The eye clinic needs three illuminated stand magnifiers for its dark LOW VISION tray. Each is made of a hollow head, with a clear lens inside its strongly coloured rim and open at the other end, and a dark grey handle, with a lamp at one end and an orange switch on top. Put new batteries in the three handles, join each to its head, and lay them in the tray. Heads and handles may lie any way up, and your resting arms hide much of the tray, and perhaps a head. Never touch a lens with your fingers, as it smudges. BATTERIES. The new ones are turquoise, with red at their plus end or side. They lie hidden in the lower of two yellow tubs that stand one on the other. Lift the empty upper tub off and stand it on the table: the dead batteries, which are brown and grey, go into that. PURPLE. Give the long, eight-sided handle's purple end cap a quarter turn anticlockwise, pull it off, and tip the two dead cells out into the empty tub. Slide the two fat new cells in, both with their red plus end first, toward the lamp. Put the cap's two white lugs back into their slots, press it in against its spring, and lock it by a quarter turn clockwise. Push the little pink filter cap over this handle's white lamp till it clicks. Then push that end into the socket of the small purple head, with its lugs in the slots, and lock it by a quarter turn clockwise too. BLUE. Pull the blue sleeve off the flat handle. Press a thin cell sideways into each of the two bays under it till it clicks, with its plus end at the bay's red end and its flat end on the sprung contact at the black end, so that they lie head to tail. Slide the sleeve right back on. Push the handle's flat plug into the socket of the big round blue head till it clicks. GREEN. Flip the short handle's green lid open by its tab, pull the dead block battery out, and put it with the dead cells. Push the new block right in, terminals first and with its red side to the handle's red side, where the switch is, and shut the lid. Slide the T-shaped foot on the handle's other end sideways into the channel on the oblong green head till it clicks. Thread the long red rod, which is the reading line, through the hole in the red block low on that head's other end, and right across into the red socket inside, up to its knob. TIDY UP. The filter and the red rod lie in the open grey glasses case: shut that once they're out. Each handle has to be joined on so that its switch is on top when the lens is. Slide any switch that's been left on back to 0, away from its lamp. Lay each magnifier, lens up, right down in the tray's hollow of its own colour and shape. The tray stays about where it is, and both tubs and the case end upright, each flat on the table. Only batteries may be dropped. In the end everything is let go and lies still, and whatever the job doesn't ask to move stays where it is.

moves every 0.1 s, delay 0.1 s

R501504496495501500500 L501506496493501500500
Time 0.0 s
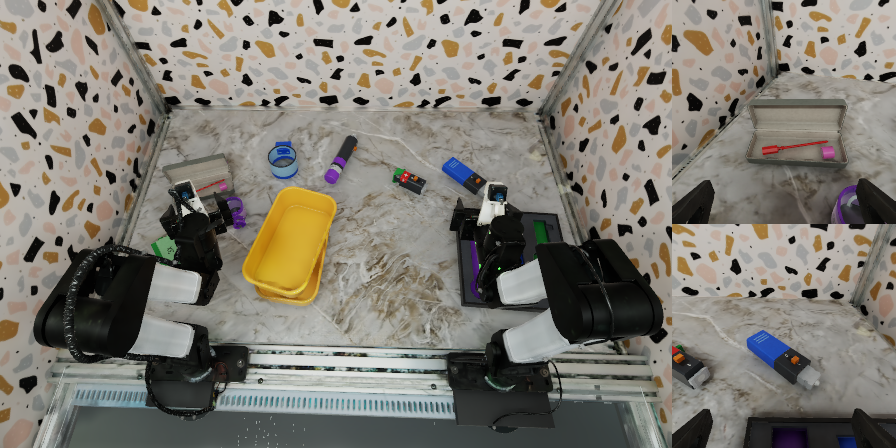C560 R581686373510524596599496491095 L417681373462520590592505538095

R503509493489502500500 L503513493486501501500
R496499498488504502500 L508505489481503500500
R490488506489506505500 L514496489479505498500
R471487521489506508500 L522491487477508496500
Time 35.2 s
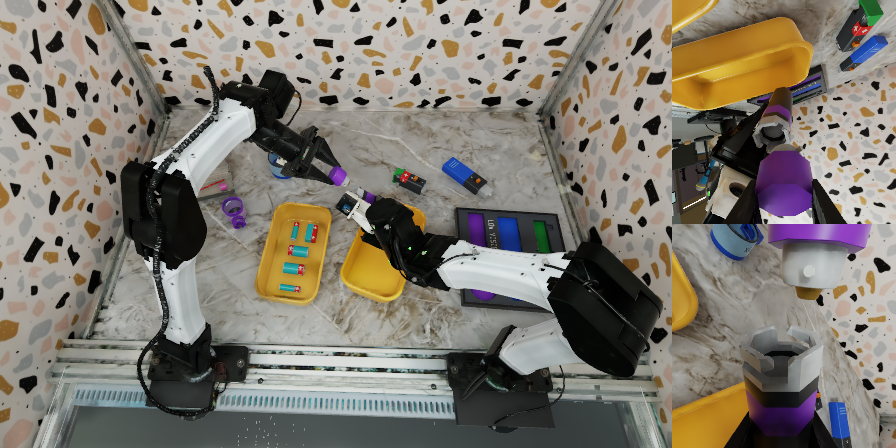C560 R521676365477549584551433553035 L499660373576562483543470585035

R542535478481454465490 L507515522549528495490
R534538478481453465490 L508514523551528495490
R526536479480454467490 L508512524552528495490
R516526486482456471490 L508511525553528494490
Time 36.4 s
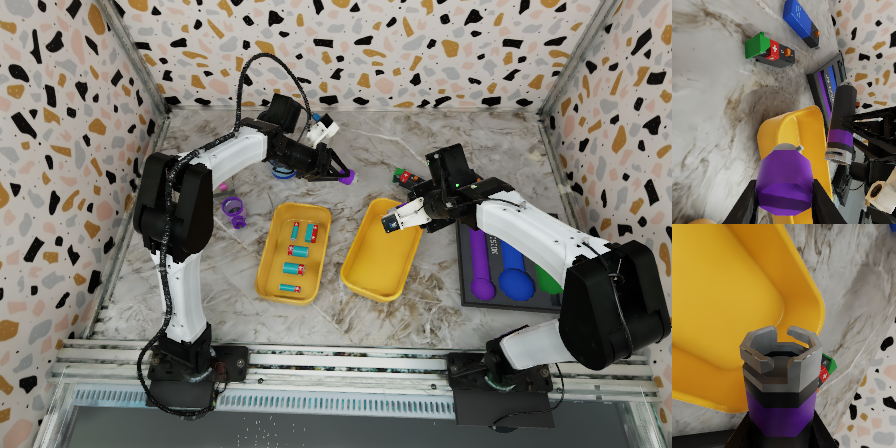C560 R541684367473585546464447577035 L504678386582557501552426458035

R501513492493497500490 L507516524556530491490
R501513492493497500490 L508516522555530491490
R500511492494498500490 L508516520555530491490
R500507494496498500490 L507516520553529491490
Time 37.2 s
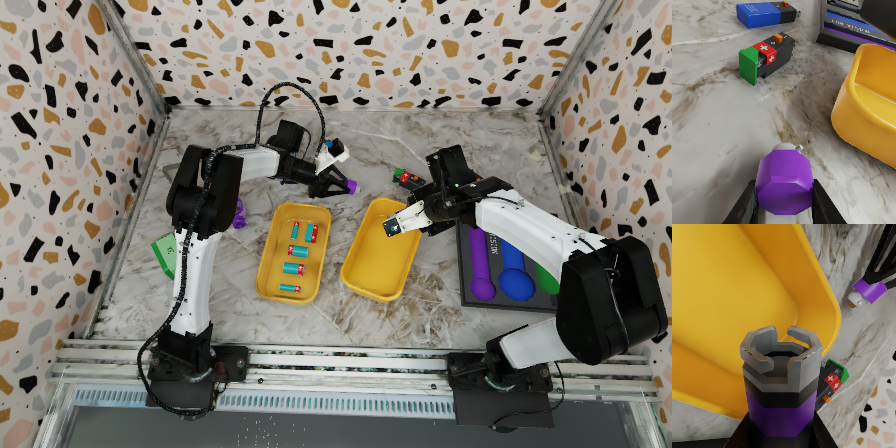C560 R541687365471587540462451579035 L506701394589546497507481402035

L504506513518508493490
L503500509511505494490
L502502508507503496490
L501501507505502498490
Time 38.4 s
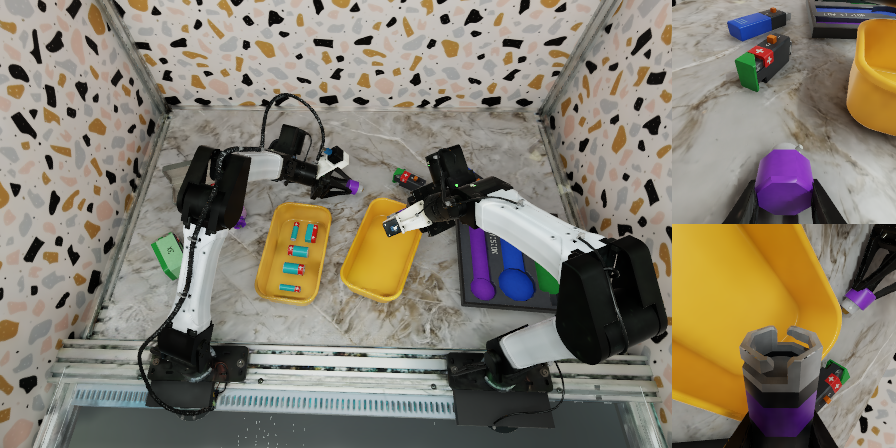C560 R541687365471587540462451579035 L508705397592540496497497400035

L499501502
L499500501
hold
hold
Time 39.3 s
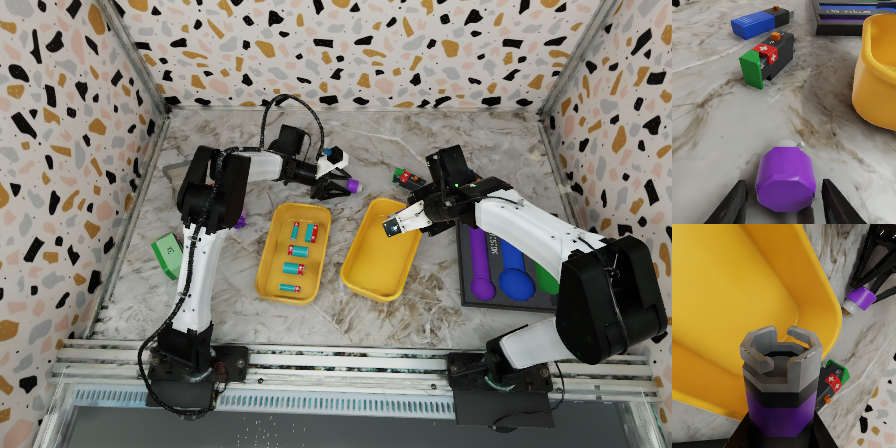C560 R541687365471587540462452579035 L507705398592540497498498400050

L498494496498501500500
L496489495497501501500
L489480491497501504500
L484469490499500506500
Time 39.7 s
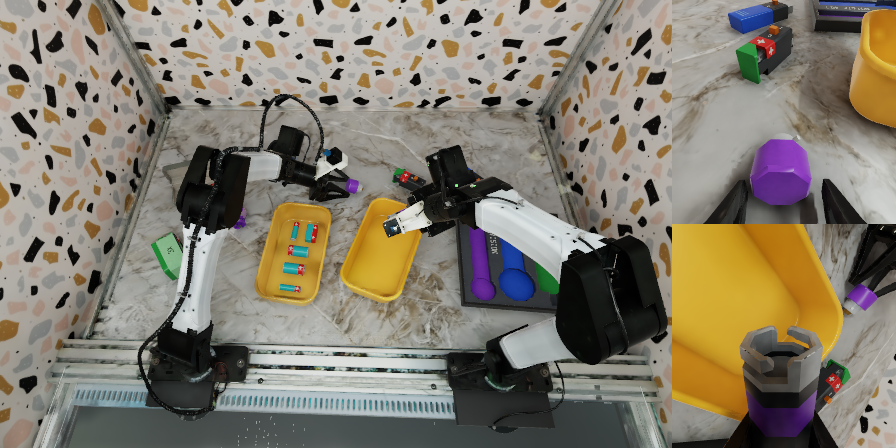C560 R541687365471587540462452579035 L506707397591542496498495400050

L480458481502500513500
L478448472505501518500
L473450457505502524500
L469459447504503527500
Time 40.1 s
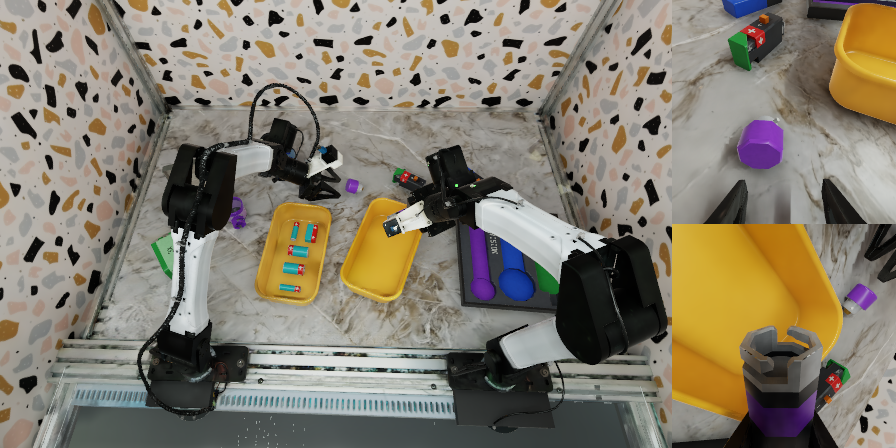C560 R541687365471587540462452579035 L499699392584554497500495400050

L465474437501505530500
L465483432500506532500
L467491427500508532488
L468494425501510531488
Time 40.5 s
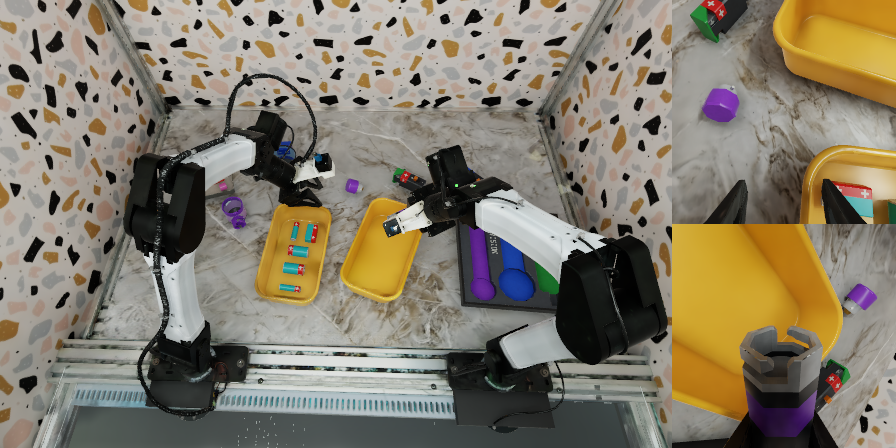C560 R541687365471587540462452579035 L488690377566575498498499400048

L470497431502510528489
L471498440503509525500
L480504456503507517500
L488509469502505511500
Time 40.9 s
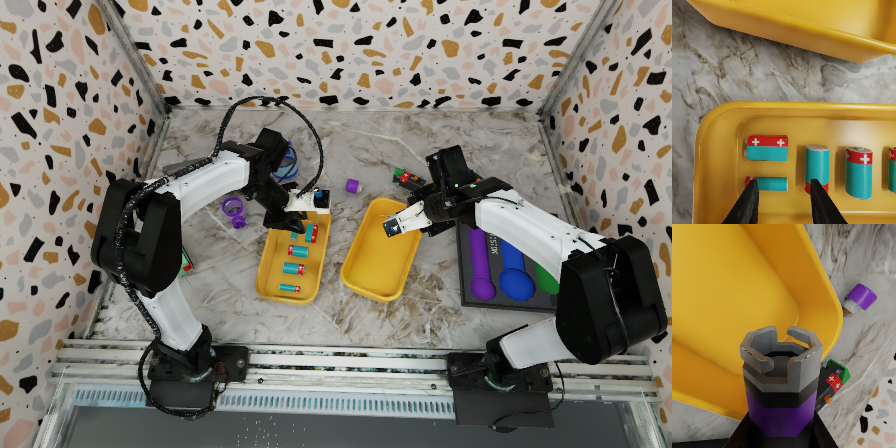C560 R541687365471587540462452579035 L479690357544590495489500401035

L495510480501504505500
L500508487500503502500
L503501493
L504497495
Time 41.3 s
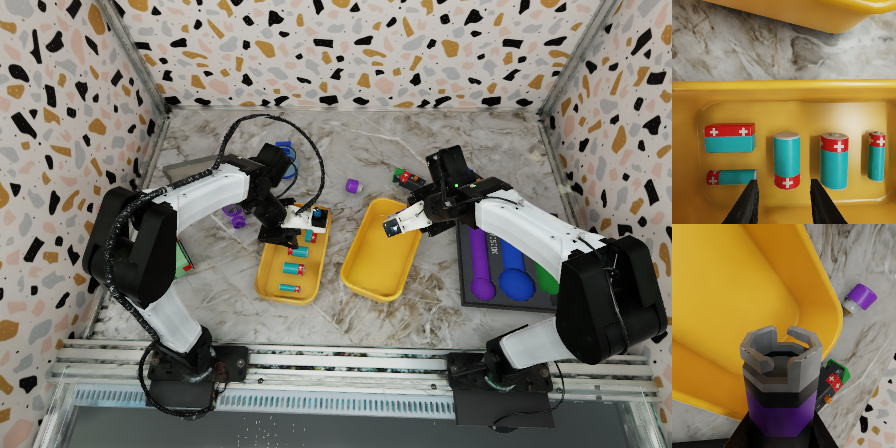C560 R541687365471587540462452579035 L476695351537592493486498401035

L503496495
L503496494
L503496493
L503496493
L502496494
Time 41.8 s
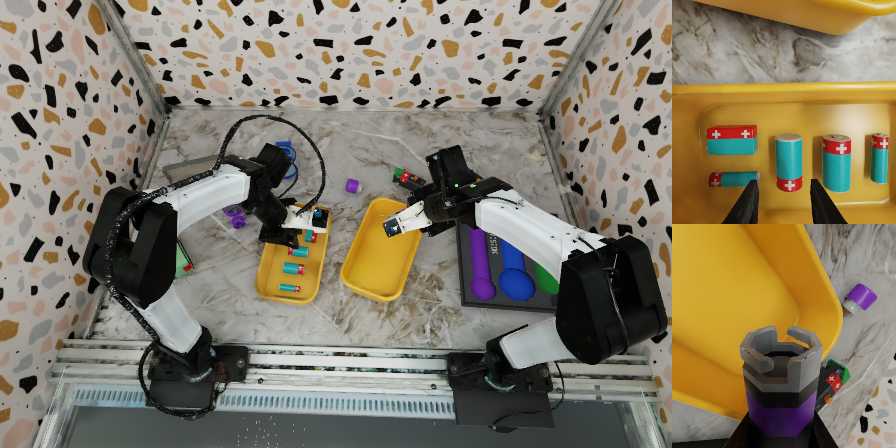C560 R541687365471587540462452579035 L477695351538592493485499401035

L501496496
L500496498
L500498499
hold
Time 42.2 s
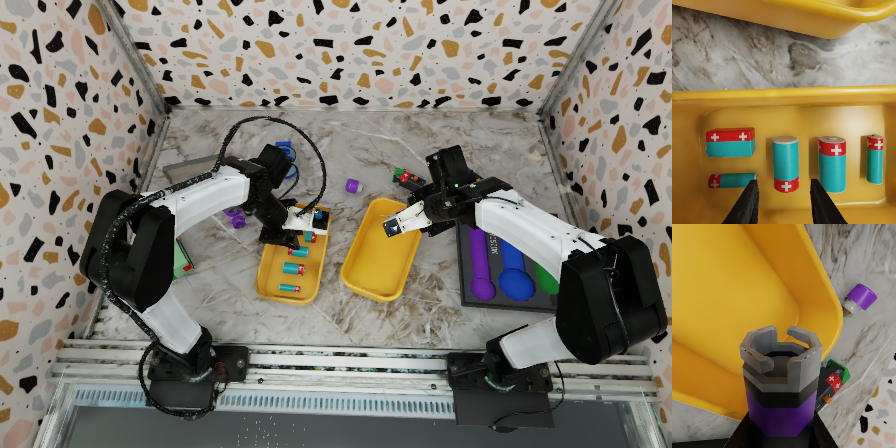C560 R541687365471587540462452579035 L477694351538592494484500401035

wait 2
R504500502503502495490 L503504503501499499500
R508499505507503489490 L505509507503499498500
R510498506512505481490 L507521508503499497500
R509495507517505475490 L509530509503498497500
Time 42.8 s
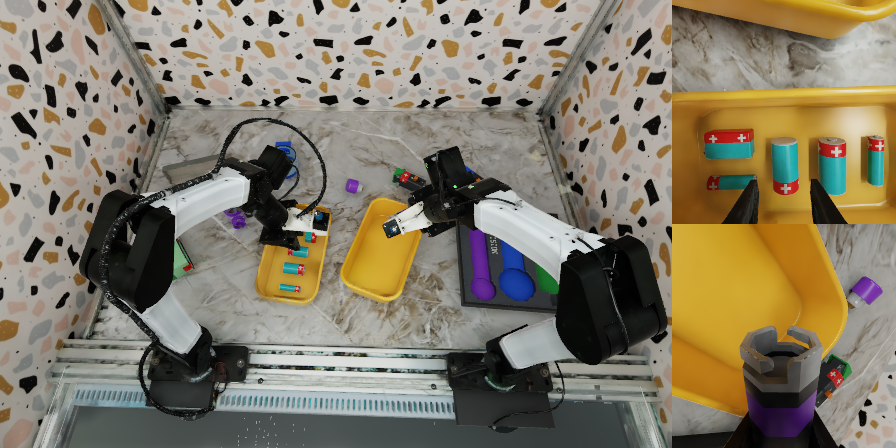C560 R542688365477588542460452578035 L478695351538592495484501401035

R508493506519505471490 L508535506501498498500
R509491506521505470490 L508538503499498499500
R509490505521506470490 L505529502498498499500
R509491504520506470490 L504521502498498499500
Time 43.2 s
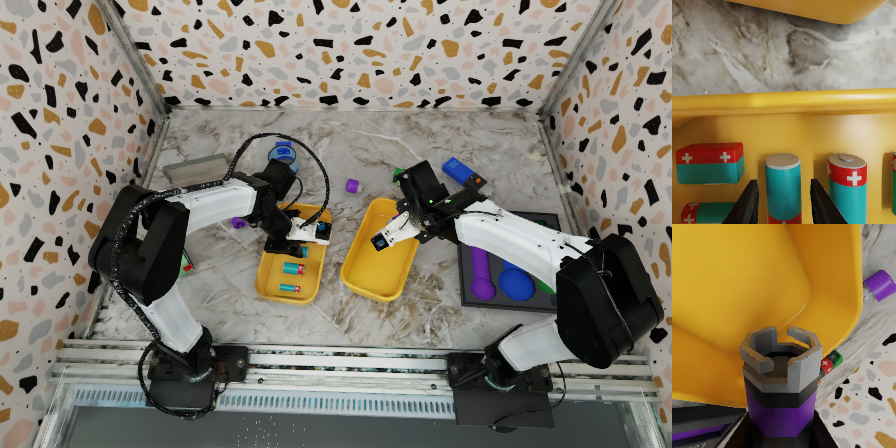C560 R540687364499584555446453570035 L478704350539592495484501401035

R507489503519506471490 L503512502
R507486502519506472490 L502509501
R505484501519505474490 L502508500
R502481501519504475490 L502507500
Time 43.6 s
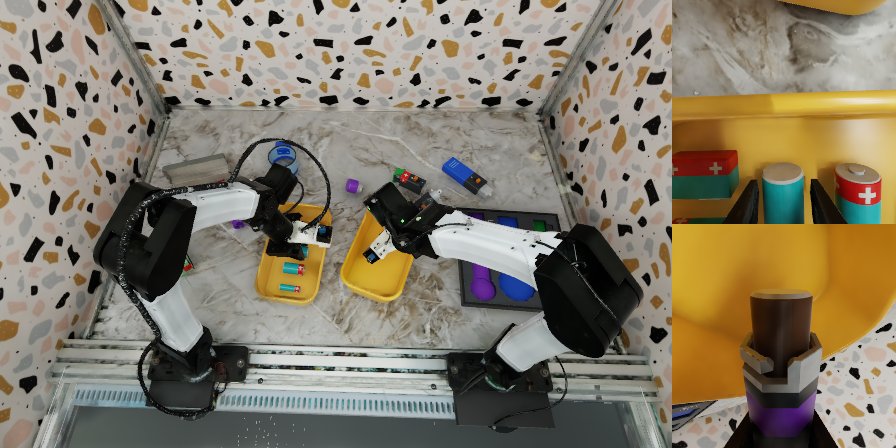C560 R539688363519573565434461564035 L479707350539592495484502401035

R501482502516504479490 L502507500
R500484502513503483490 L502507500497499500500
R503485503509503488490 L501506500
R506488501506503490490 L501504500
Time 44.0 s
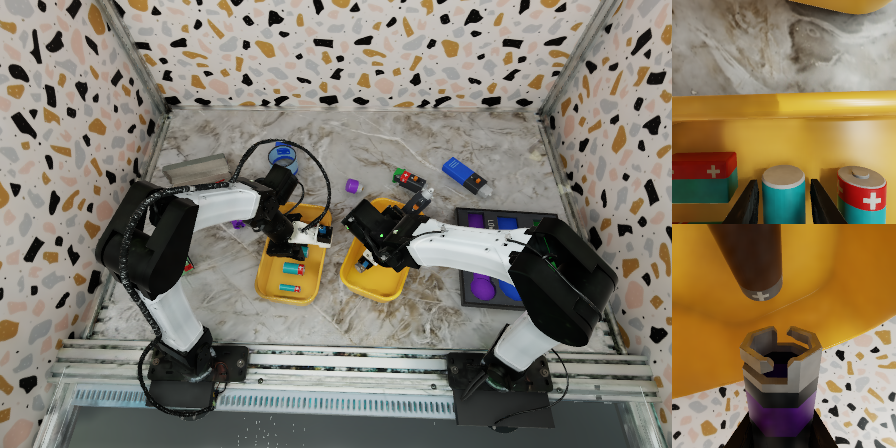C560 R536687363530561573427465559035 L479708350538592494485500401035

R509485501504503490490 L502499501
R510481500504502489490 L502499501
R510476500504502488490
R510472500505502488490
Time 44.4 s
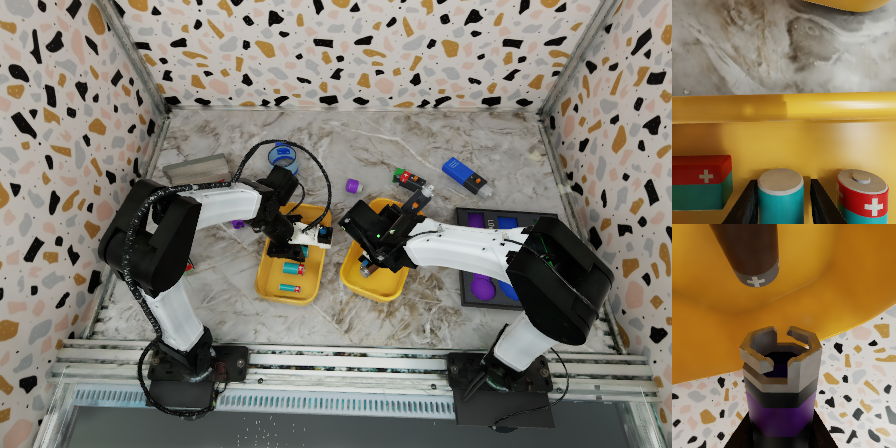C560 R536684363533558574426467559035 L479709350539592494485499401035

R509470501505502488490
R509469501506501489490
R509472500505501491490
R508475500505501492490
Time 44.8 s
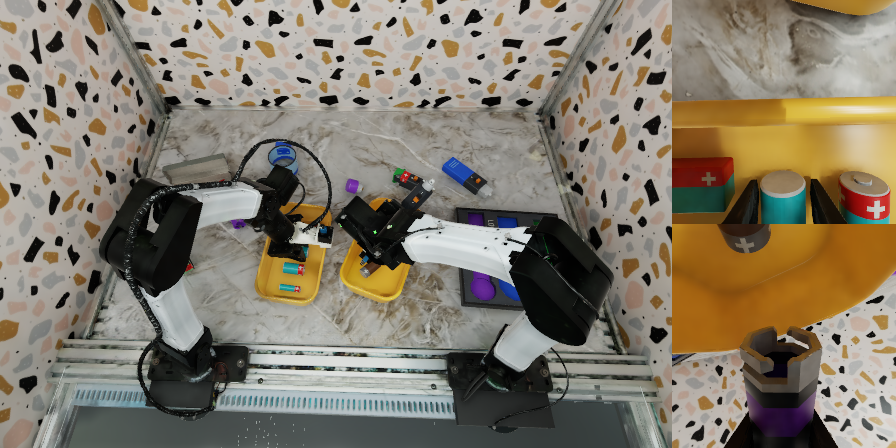C560 R537680364536555576425469558035 L479709350539592493485499401035

R507478500504501493490
R506480500504501494490
R507482499503501494490
R507483499503500494490
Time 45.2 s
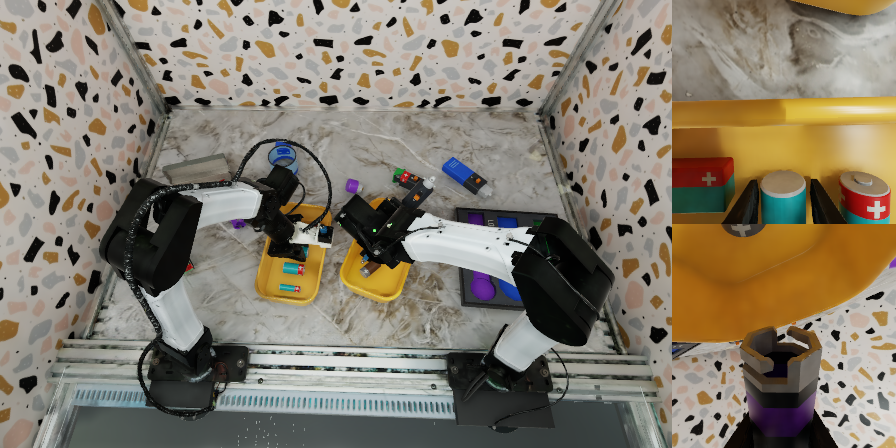C560 R537678364537553576425469558035 L479709350539592493485499401035

R507483499503500494490
R506483499504500495490
R505485499503501495490
R504490500502501497490
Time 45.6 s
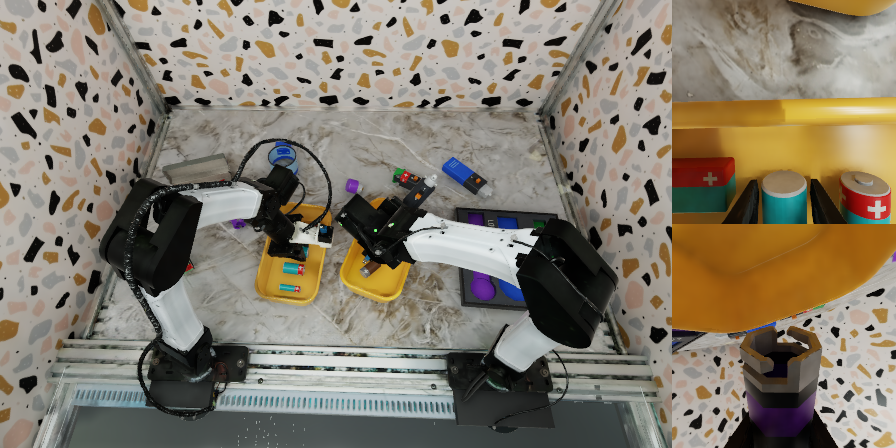C560 R538676364538551577424470558035 L479709350539592493485499401035

R503495500
R503500500
R502501499
R501501500
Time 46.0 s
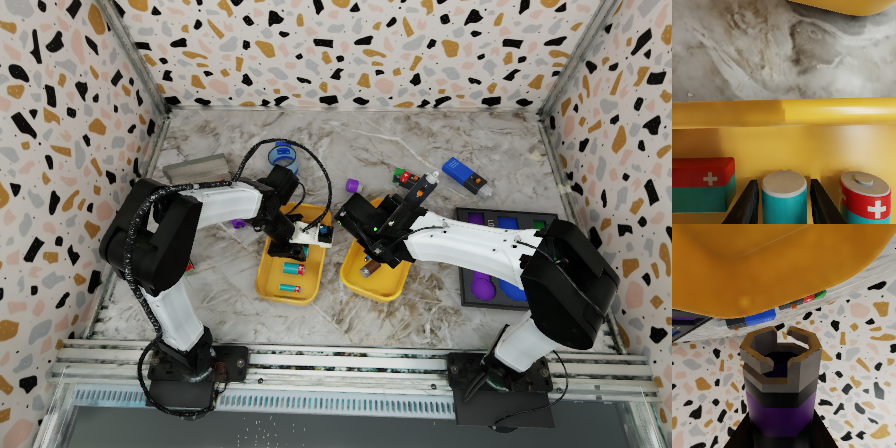C560 R538674364540549577424471558035 L479709350539592493485499401035

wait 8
R499502500
R499502500
hold
hold
R500502499
R501507495494503505490 L500500500500500500477
R503511492489507510490 L500500500500500500477
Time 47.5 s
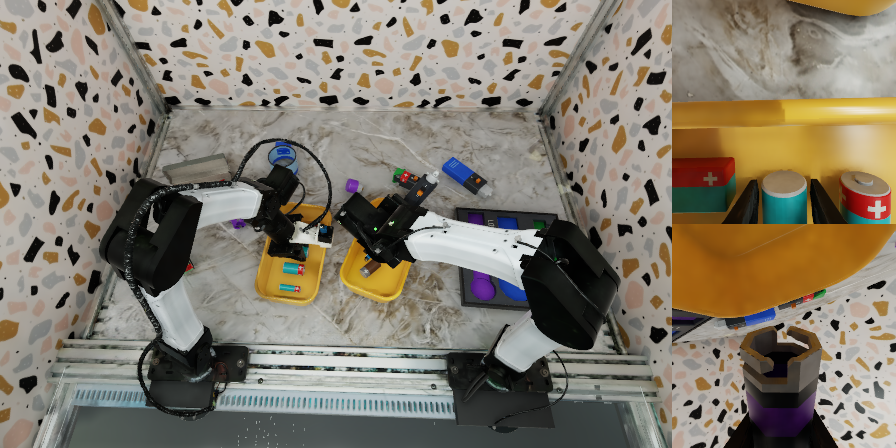C560 R538674364540549577424471558035 L479709350539592493485499401030

R498510490483512521490 L499500500500500500487
R493506490478517529490 L499500499500500500487
R488504491476520535490 L497498497499500501487
R485506490473521537490 L496495496498499501490
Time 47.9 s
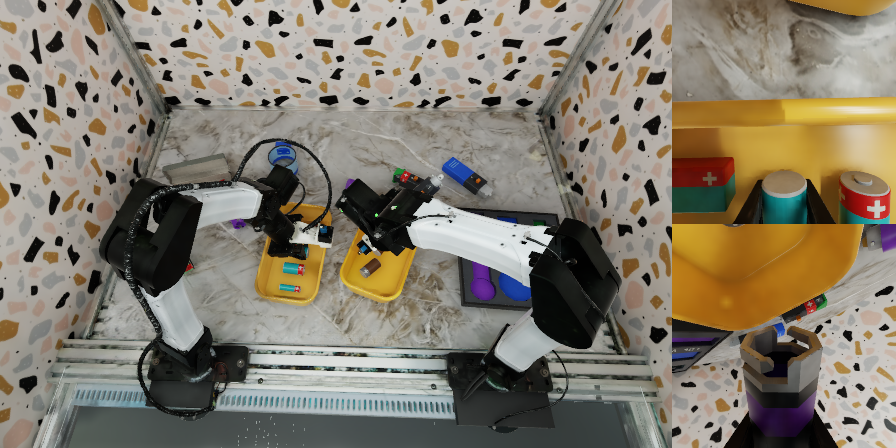C560 R537672363535565568437463568035 L479709350539592493485499401026

R484509488472520537490 L495485494497499501490
R481508488471520538490 L495475494497499500490
R478505489471519539490 L500458501498495494490
R475502490472519540490 L505446507499492488490
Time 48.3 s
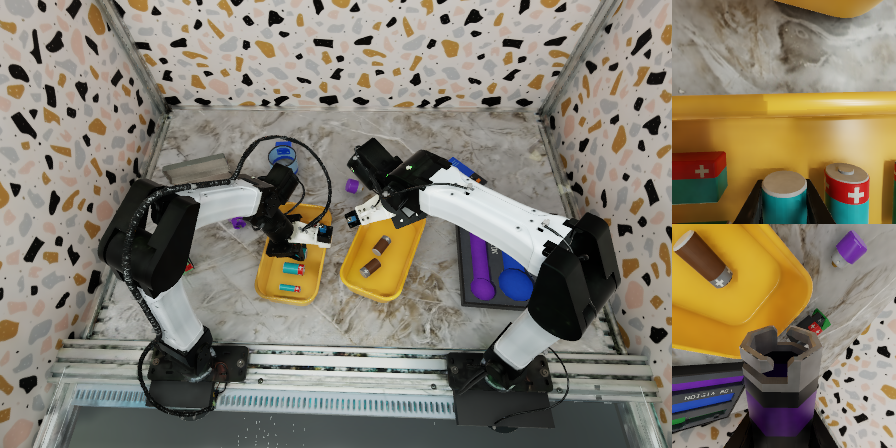C560 R534670363517586548469459586035 L479706349538592490485496401026

R473499491472519541490 L514437517498484478490
R472497491472519542490 L520433525496477469490
R470494493472519543490 L524432531495472463490
R469492495473518544490 L526429537496470459490
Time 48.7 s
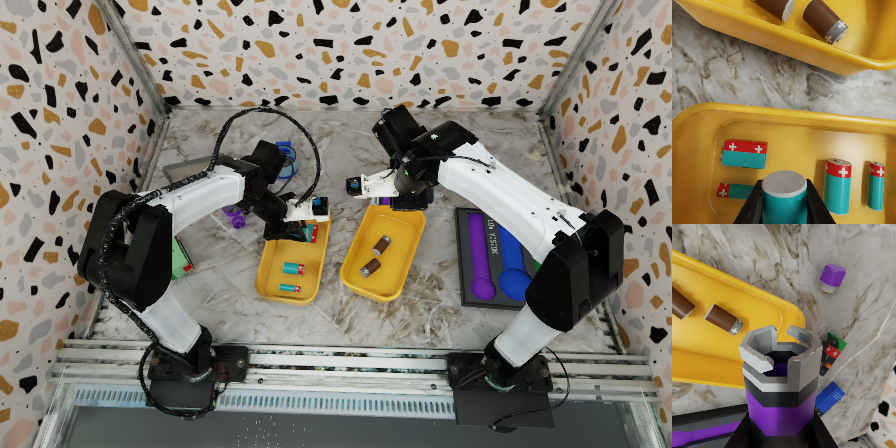C560 R530668364490595530502470595035 L481689354554584497501496400026

R468489497473518545490 L527424541498469456490
R467485499474518546490 L526419543499470455490
R467482503476518547490 L524419540500471454490
R467481504476518548490 L522419538501471454490
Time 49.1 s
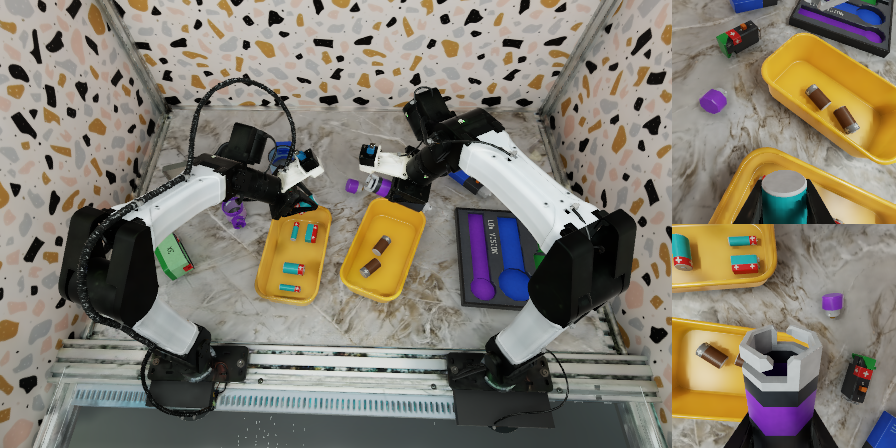C560 R527665365459589518530494595035 L488672366577561516531486406026

R465481505477518548490 L519423537502470453490
R461476506479518548490 L516422537503470453490
R459476503483514543490 L513425537505469453490
R458477501486510538490 L510427537506467453490
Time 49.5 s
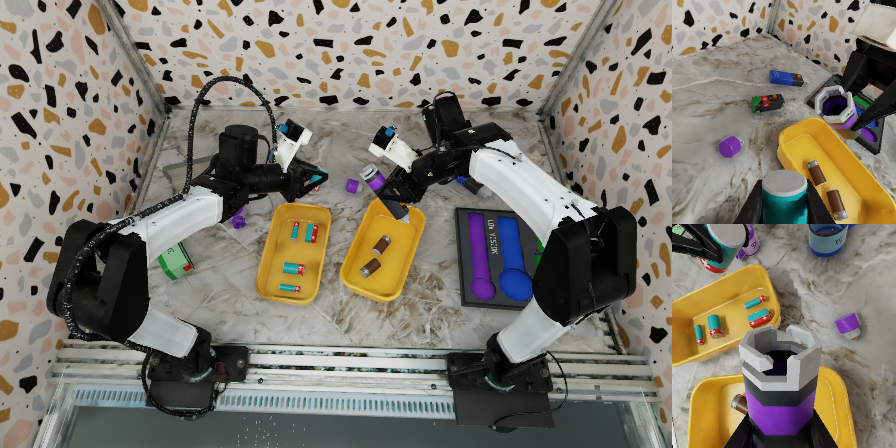C560 R521667367433573515547527584035 L494659375586533539550463422026

R468480499491505528490 L507432536505466454490
R477484496494501519490 L504439536504465455490
R483483494497497513490 L504448532504468459490
R487483493499495510490 L503454526504471463490
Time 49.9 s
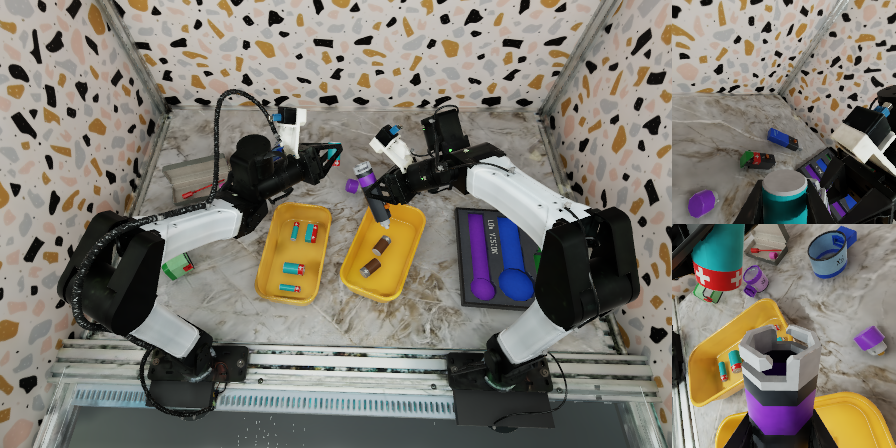C560 R516668368422561517550543575035 L501648384577508563555441440026

R489484493500495509490 L504463515506479471490
R489485493500495509490 L505467506508485478490
R489484493500495509490 L503470500510491485490
R489485493500495509490 L502475497510496490490
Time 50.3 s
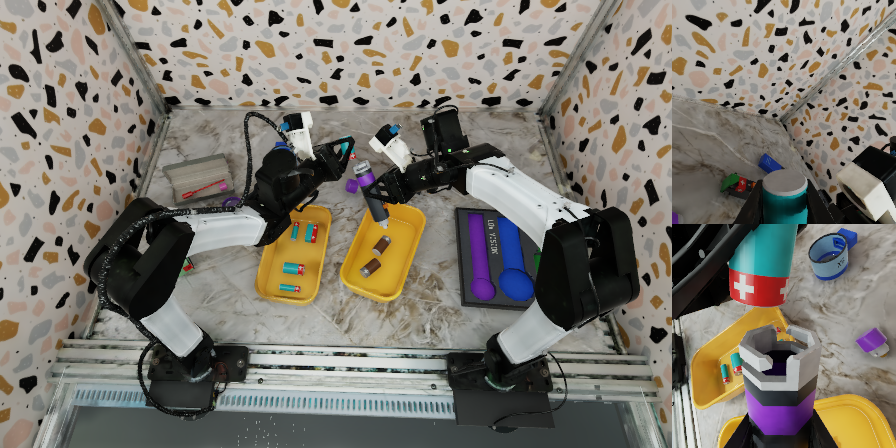C560 R515667368422560517550544574035 L506648387565499576553429454026

R490485492500495509490 L499476498510497492490
R491487493500495508490 L497478499509498493490
R493490494500496506490 L496479499509498493490
R495494496499497504490 L496479499508498494490
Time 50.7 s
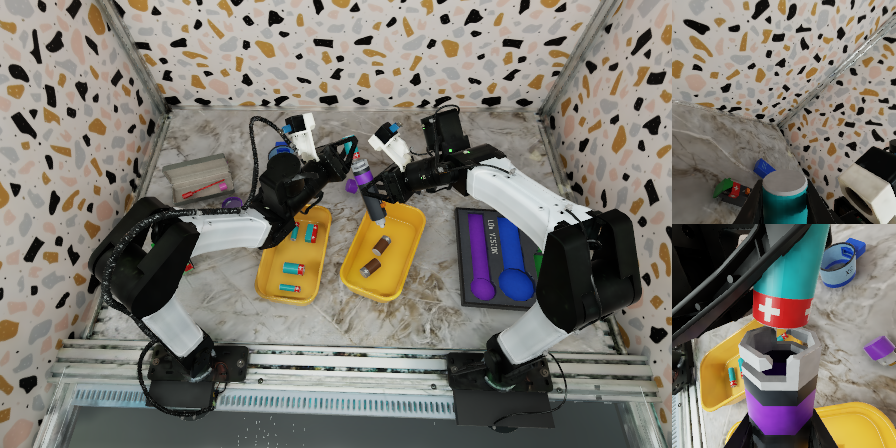C560 R513665367419556516546546576035 L507647386564497577552428454026

R497497498499498502490 L496480499508498494490
L496480499508498494490
L497481498508499494490
L498484498507499495490
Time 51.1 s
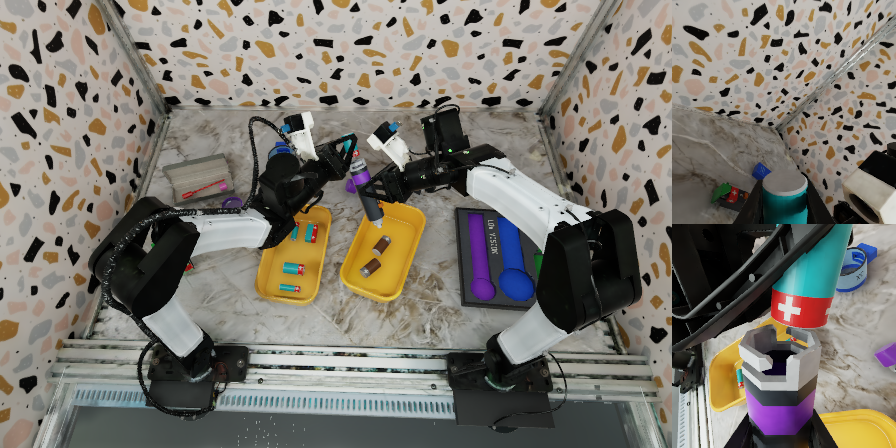C560 R512663366416553514543548577035 L507645386563494578551428453026

L498489498505500496490
L499493498503500498490
L499496499
hold
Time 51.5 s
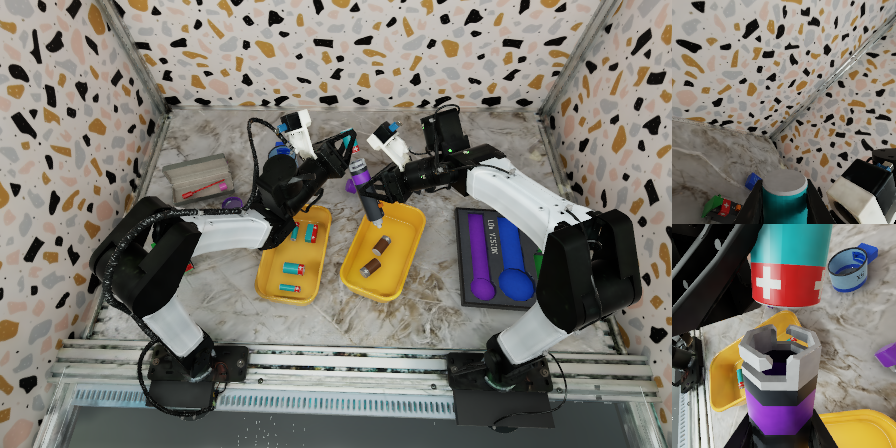C560 R512663366416553514543548577035 L506642386562488577549429450026

hold
hold
hold
hold
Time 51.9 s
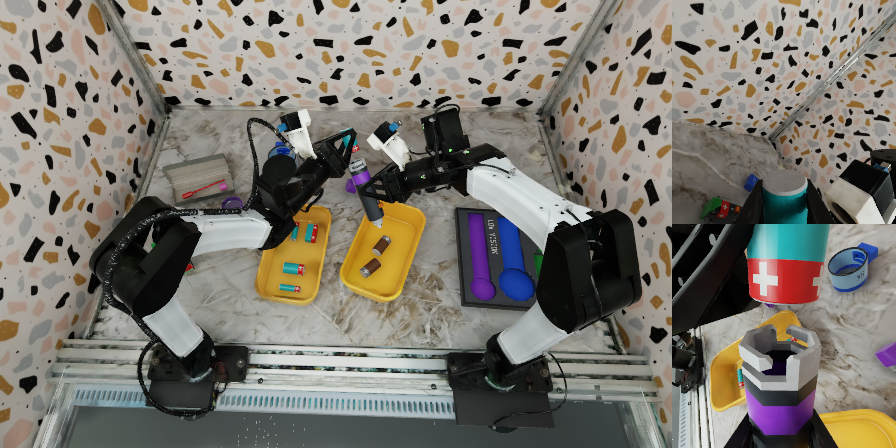C560 R512663366416553514543548577035 L506642386562487577548429449026

R501502501
R501502501
R501503501
R501502501 L500501498501499500490
R501502501 L499501497
R501502501 L500502494502498500490
R500502501 L502501493503498500490
